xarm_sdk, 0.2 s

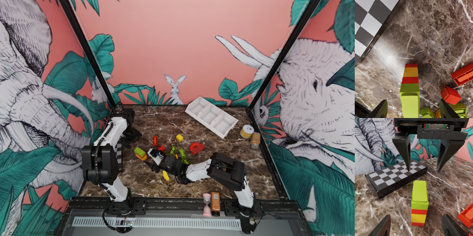R 226 208 124, 47 86 -19, 88 -47 1, 63. L 301 306 133, -1 -1 -100, 84 -54 0, 62. Camera -113 53 894, 63 0 -77, 1 -100 1
right.set_servo_cartesian([226.5, 207.6, 124.2, 176.0, -78.9, 65.7])
right.set_gripper_position(582)
left.set_servo_cartesian([301.2, 306.0, 132.9, -179.7, 0.8, 57.5])
left.set_gripper_position(576)

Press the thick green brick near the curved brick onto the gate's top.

finish()
